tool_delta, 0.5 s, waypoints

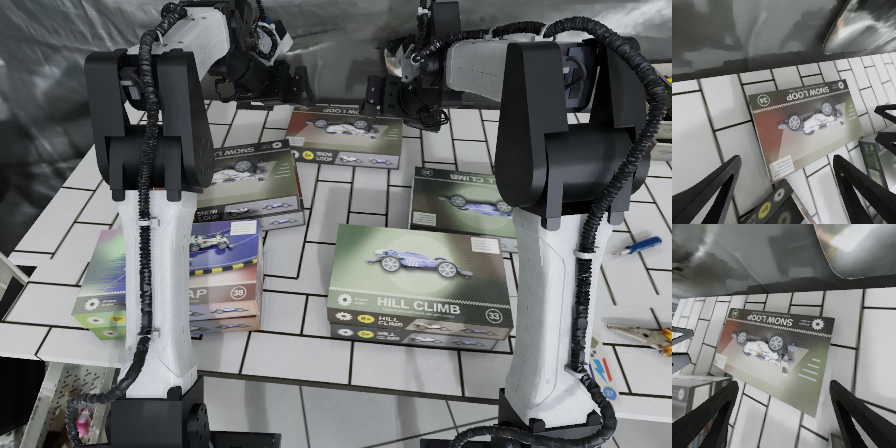R 90 459 642, -36 74 57, 93 35 13, 94. L -91 452 672, 49 77 41, 86 -34 -39, 94. Camera 558, -1 77 64, 100 1 0

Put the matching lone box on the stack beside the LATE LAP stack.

R500519505496497502500 L494496516502494496500
